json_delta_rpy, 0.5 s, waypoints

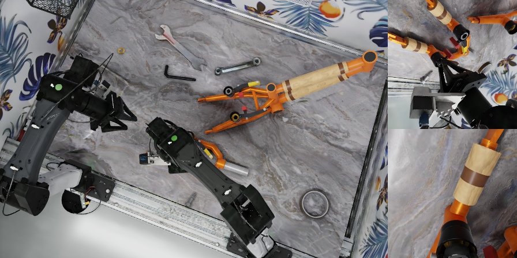R 170 28 81, 1 -1 -100, 91 42 1, 21. L 197 190 230, 8 -69 -72, 66 -50 55, 39. Camera 15 -73 1181, 23 8 -97, 35 -94 0

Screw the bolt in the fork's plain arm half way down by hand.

{"right": {"position": {"x": -0.1, "y": -0.3, "z": -1.7}, "rotation": {"roll": 0.2, "pitch": 0.5, "yaw": -68.2}, "grip": 0.18}, "left": {"position": {"x": -0.2, "y": 0.0, "z": -0.3}, "rotation": {"roll": 0.0, "pitch": -0.1, "yaw": 0.1}, "grip": 0.42}}
